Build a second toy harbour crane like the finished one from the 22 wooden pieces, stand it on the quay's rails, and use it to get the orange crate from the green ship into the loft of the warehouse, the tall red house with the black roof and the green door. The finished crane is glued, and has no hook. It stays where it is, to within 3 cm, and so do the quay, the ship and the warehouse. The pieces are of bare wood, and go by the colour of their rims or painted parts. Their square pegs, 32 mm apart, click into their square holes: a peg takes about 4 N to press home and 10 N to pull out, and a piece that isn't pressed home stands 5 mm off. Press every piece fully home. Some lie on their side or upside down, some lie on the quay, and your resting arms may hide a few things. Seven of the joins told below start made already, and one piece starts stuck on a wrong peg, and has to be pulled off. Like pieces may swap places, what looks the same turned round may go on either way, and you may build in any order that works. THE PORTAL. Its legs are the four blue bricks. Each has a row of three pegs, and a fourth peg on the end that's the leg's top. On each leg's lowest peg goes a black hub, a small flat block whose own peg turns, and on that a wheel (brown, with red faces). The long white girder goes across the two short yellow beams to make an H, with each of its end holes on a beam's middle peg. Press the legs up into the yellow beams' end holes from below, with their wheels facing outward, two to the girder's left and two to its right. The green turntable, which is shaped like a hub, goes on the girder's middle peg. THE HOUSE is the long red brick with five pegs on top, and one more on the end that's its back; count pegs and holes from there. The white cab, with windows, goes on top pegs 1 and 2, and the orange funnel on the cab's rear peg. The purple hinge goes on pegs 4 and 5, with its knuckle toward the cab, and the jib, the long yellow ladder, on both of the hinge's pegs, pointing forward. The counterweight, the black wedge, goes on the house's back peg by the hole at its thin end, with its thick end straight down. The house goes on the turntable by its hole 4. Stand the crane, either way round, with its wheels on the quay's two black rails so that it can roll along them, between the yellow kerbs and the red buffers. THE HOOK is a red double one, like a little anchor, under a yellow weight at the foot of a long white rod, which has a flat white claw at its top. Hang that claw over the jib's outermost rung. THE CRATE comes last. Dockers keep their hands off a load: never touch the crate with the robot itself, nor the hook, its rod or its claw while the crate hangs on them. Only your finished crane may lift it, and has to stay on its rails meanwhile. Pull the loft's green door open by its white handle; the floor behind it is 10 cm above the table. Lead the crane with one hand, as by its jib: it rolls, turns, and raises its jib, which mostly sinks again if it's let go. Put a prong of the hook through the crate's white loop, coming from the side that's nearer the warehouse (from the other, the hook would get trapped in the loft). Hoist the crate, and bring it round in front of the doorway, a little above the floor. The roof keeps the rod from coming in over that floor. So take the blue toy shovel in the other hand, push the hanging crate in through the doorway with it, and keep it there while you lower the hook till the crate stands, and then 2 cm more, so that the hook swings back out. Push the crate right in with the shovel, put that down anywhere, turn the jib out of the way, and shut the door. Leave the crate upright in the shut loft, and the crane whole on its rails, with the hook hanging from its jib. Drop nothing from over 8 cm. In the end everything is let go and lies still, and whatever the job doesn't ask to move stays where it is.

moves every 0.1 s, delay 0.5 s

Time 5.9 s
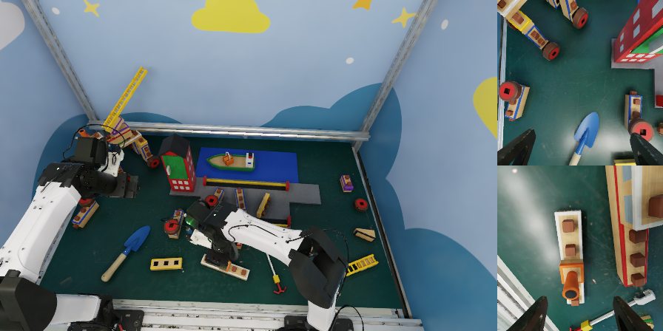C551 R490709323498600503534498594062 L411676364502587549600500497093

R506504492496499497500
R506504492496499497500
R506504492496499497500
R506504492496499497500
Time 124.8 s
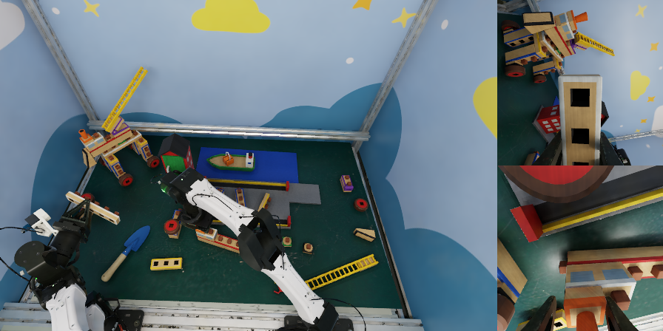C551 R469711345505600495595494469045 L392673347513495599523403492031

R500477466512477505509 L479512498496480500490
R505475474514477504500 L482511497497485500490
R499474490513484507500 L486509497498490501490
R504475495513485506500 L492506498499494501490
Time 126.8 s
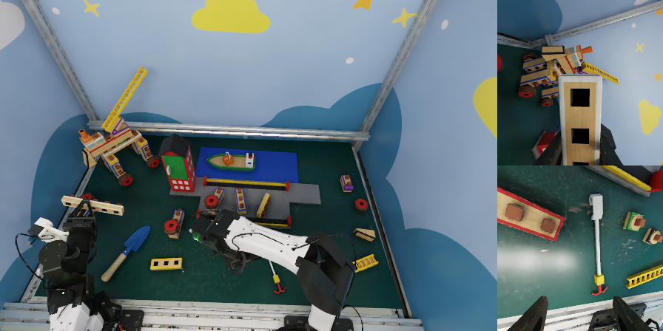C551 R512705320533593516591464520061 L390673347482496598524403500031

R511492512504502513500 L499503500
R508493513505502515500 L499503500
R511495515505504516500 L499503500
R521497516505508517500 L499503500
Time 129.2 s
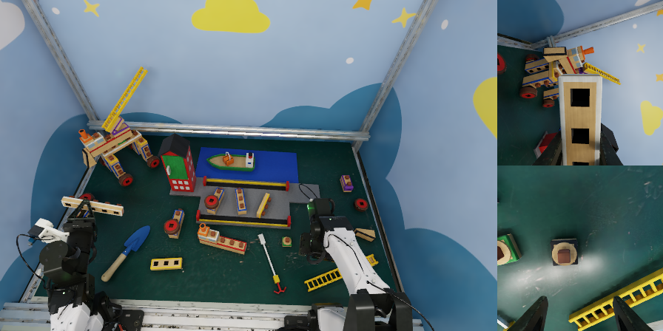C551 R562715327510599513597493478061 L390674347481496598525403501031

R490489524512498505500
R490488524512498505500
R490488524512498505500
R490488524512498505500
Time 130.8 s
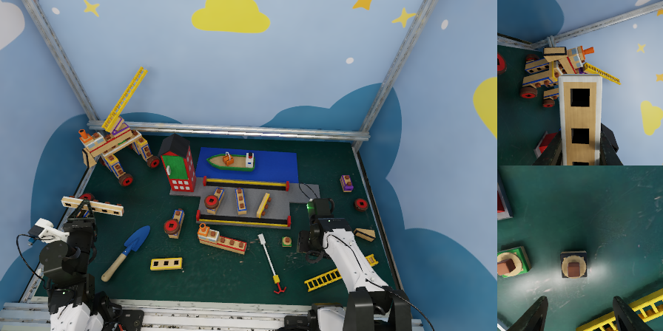C551 R561716331507598519598497478061 L390674347481496598525403501031

R498492509505500501500
R498492510505500500500
R498492510505500500500
R498492509505500500500
R498492510505500501500
R498492510505500501500
R498500511505500501500
R498508512505500501500
R499508511504500500500
R499514508
R499514508
R499514508
R500512508
R500510508503500501500
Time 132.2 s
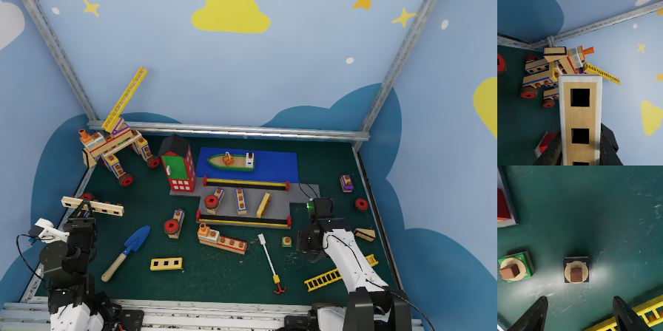C551 R560717332507597522598498479061 L390674347481496598525403501031

R499509507503500501500
R500507505
R500507505
R500508506
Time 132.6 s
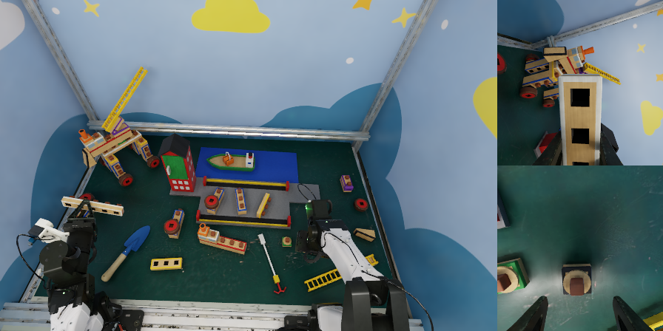C551 R560721333507597521598498479061 L390674347481496598525403501031

R500508505
R500506504501500500460
R500503503502500500460
R500502503502500500460
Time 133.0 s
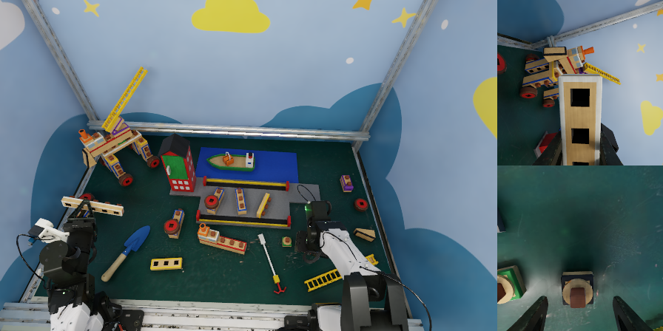C551 R560723334507597522598498479061 L390674347481496598525403501031

R500502502501500500470
R500502502501500500470
R500502502501500500470
R500502502
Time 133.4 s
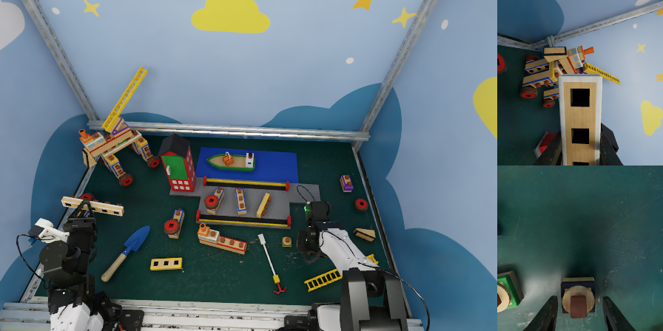C551 R560725335507597523598498479036 L390674347481496598525403501031

R500502501
R500502501
R500502501
R500502501
R500502501
R500502501
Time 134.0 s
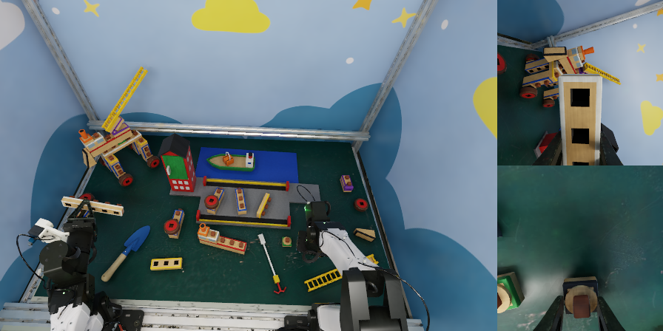C551 R560725335507597523598498479031 L390674347481496598525403501031

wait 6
R500489501
R499477501
R484466510503495502490
R468456520505490503490
R458458526507488505490
R457466524506489505490
R462476519503492505490
R463480519503493505490
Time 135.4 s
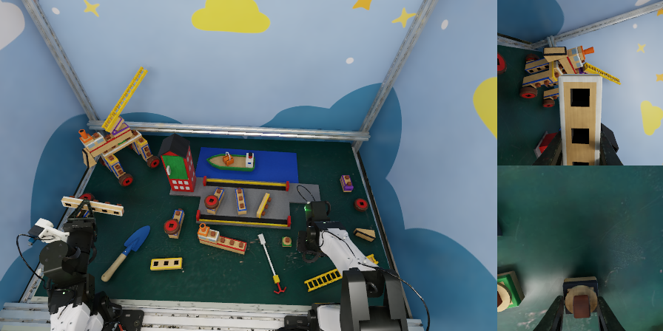C551 R560724335507597523598498479031 L390674347481496598525403501031

R461478521504494506490
R460476524505495506490
R458476526505495507490
R458477527506496507490
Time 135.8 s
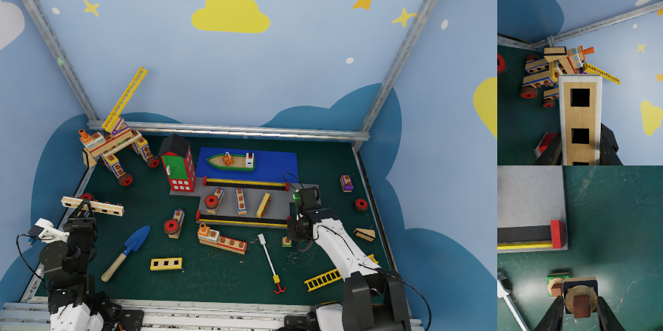C551 R549714344500595531600502493031 L390674347481496598525403501031

R458478526506496508490
R457478527506496508490
R456477530507497509490
R454477530507497509490
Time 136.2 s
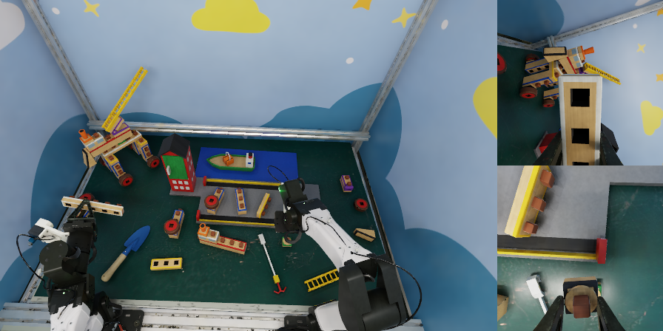C551 R538710350494594532600506503031 L390674347481496598525403501031

R454480530507497510490
R456482528507497509490
R461484526506498509490
R467484522506499508490
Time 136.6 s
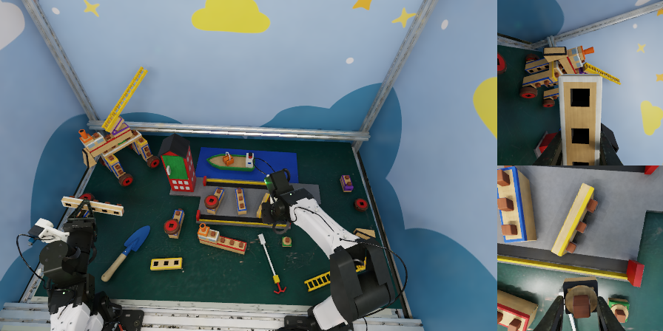C551 R527708357487593534599510509030 L390674347481496598525403501031

R474489518505500507490
R480493514505500506490
R483497512504501505490
R486495511504501505490
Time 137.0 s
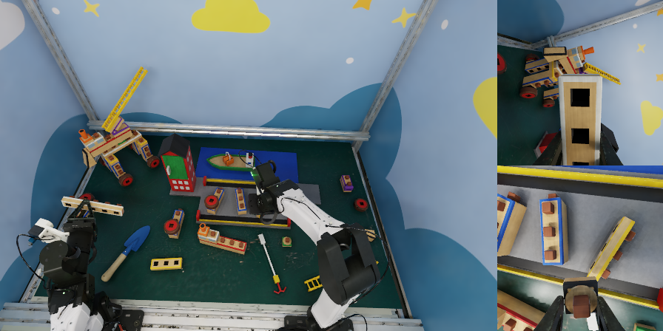C551 R515707364480591536598515515030 L390674347481496598525403501031

R488496508504501504490
R490498506503501504490
R492501505503501503490
R494505503502501503490
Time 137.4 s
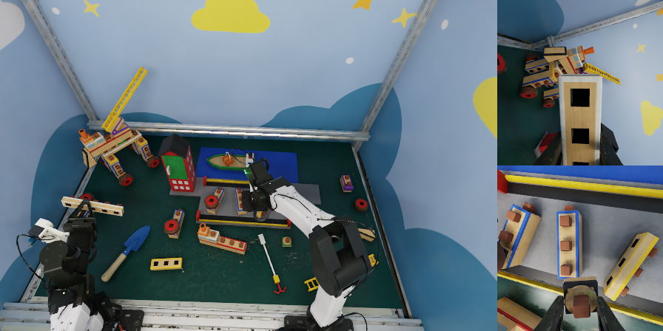C551 R510708368477590538597518517030 L390674347481496598525403501031

R494505502
R494501503
R493497504
R493495503
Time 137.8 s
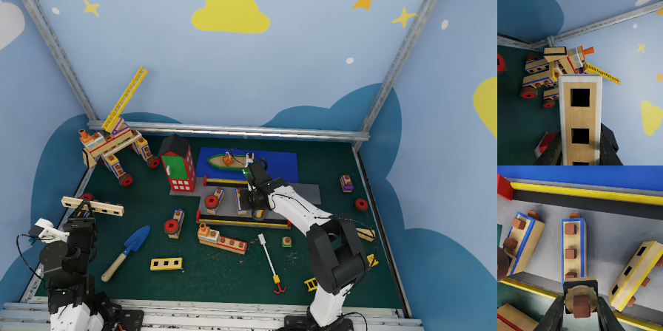C551 R508709370475588540597519517030 L390674347481496598525403501031

R494495502
R494496502
R494496501
R494496501
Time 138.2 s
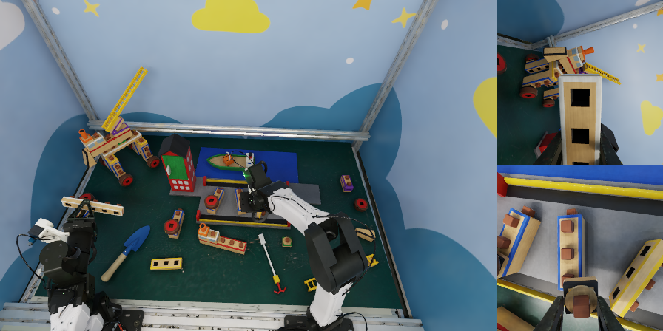C551 R508711370475588540597519517030 L390674347481496598525403501031

R494496501
R494496501
R494496501
R495496502
R497496502
R498497502
R499497502
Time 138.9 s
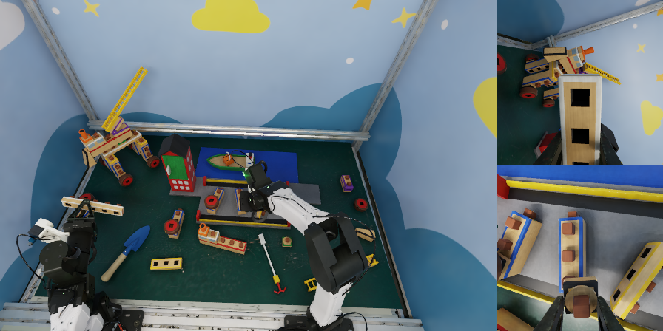C551 R508711370475588541597520517030 L390674347481496598525403501031

R499497502
R499497502
R499497502
R499497502
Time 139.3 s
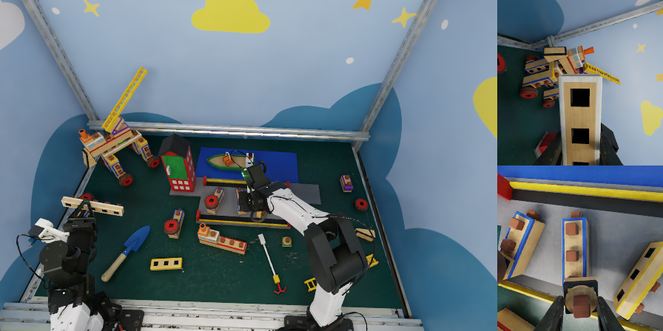C551 R507711370474588541596521516030 L390674347481496598525403501031

R499497502
R499497502
R499497502
R499497502
R498497502
R497498501
R497498502
R497498502
R498498502
R498498502
R498497502
R498498502
R499498502
R499497502
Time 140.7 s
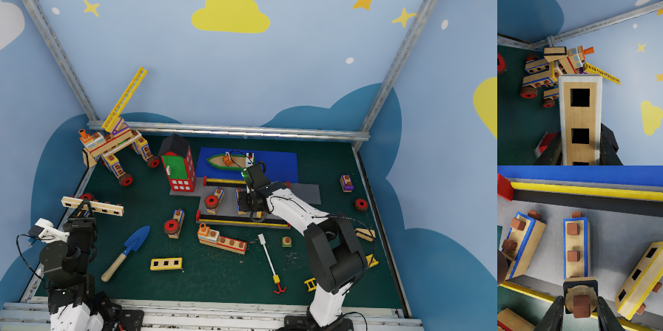C551 R506711370474587541596521516030 L390674347481496598525403501031

R499497502
R499497502
R499497502
R499497502
R499497502
R499498502
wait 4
R499501498
R498501495501501500490
R498501495
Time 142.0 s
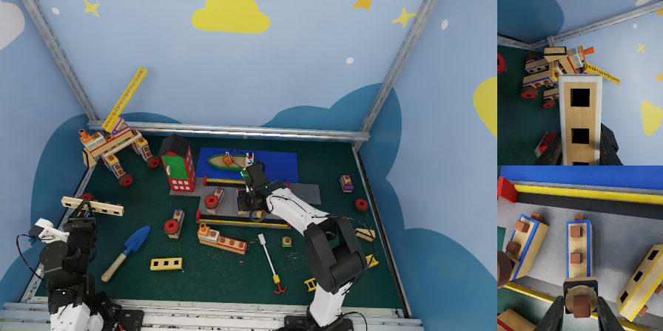C551 R506710370473587541596522516030 L390674347481496598525403501031

R500503495
R503506496
R505507496
R506508495
R506508494
R506508494
R506508494
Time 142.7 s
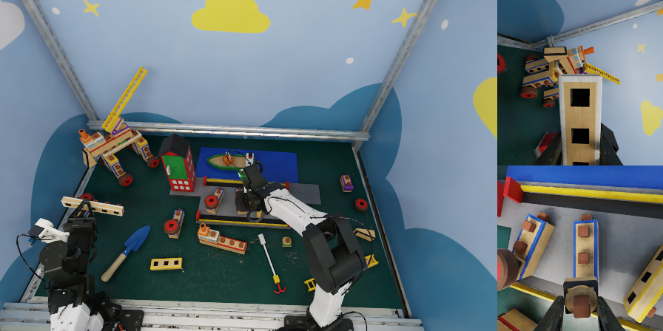C551 R504710370472586542596523517030 L390674347481496598525403501031

R506508494
R505506495
R504503496
R503503497
